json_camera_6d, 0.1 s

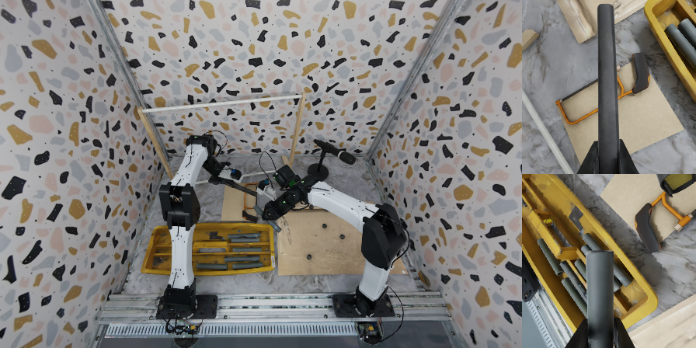R 20 162 830, -59 56 58, 59 -19 79, 18. L -121 43 915, 55 60 58, -43 80 -42, 14. Camera 894, 1 -64 -77
{"right": {"position": [0.020, 0.162, 0.830], "rotation": [-0.552, -0.804, 0.221, 0.589, -0.188, 0.786], "gripper": 0.018}, "left": {"position": [-0.121, 0.043, 0.915], "rotation": [0.717, 0.024, -0.697, -0.431, 0.800, -0.416], "gripper": 0.014}}

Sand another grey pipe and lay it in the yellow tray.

{"right": {"position": [0.008, 0.207, 0.824], "rotation": [-0.732, -0.655, 0.187, 0.515, -0.352, 0.782], "gripper": 0.000}, "left": {"position": [-0.121, 0.043, 0.916], "rotation": [0.717, 0.023, -0.697, -0.431, 0.800, -0.417], "gripper": 0.000}}
